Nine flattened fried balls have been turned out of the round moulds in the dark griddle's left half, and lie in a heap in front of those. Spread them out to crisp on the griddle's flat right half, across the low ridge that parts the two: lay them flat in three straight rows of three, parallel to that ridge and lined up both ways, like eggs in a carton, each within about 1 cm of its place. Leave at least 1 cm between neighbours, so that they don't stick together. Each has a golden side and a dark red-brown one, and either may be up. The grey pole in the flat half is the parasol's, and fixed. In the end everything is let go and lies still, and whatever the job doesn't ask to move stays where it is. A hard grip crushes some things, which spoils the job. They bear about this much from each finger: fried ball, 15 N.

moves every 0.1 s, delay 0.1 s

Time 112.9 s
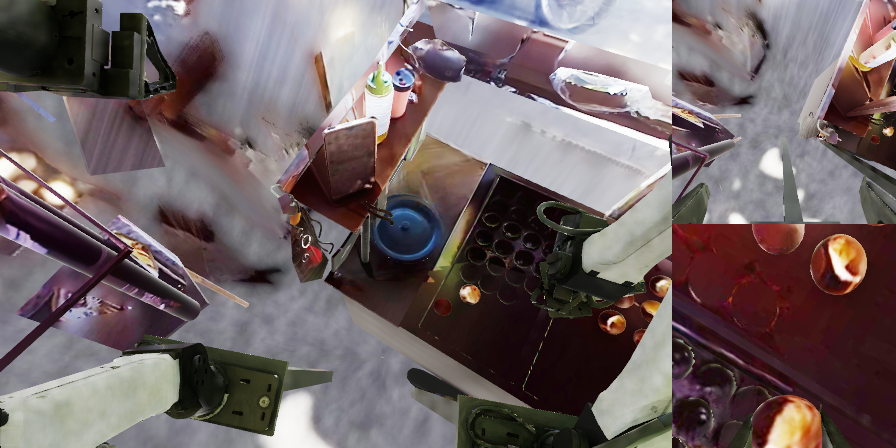C566 R602692292540592500499500400036 L449565317510589545599497483092

R541497534503496498500
R539499532503497498500
R539503530502497498500
R538508527501497499500
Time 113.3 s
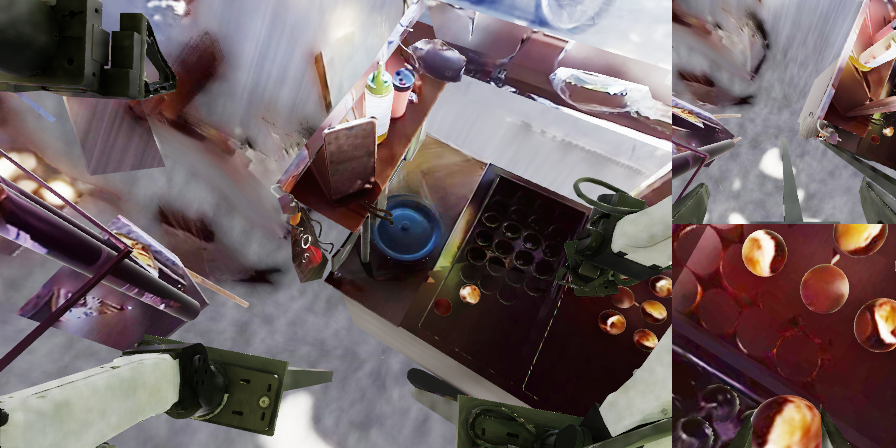C566 R614689302541591503499504400036 L449565317510589545599497483092

R535513522
R533519519
R529523518
R525524516500497500500
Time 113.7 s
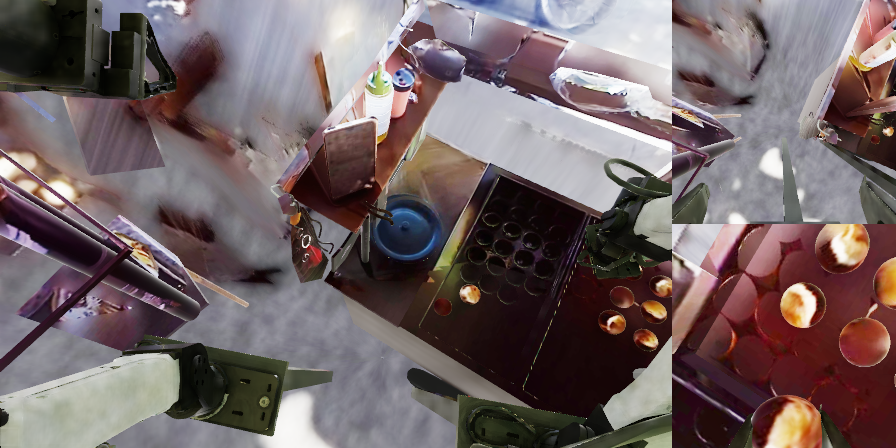C566 R626691310542591504500505400036 L449565317510589545599497483092

R519522511
R512523506
R507524504
R504524502
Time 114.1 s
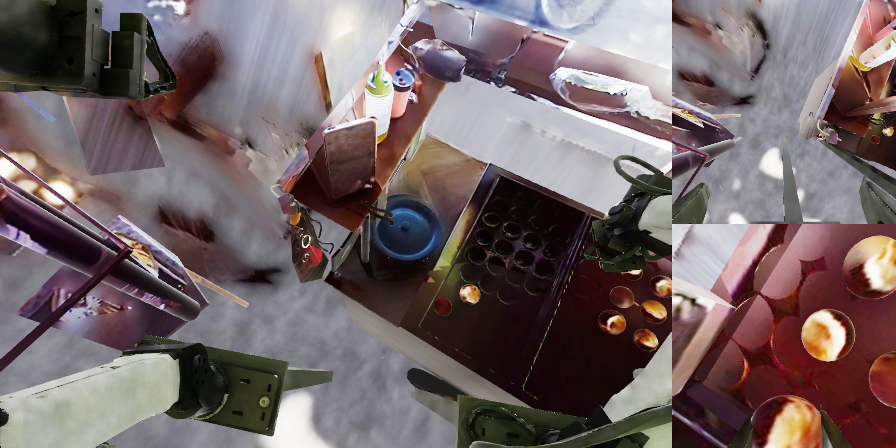C566 R631696313543590506501506400036 L449565317510589545599497483092

R503522501
R504519502
R505515503
R505515503
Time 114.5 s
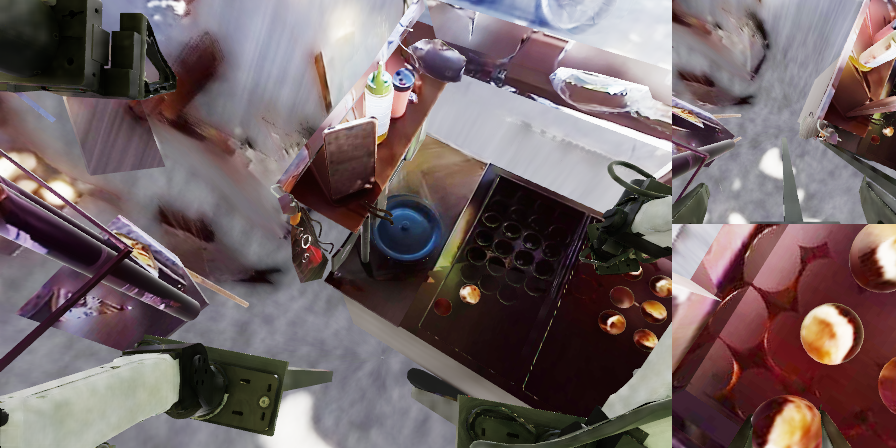C566 R631700313542591504502504400036 L449565317510589545599497483092

R505516503
R504518502
R504515502
R504512502
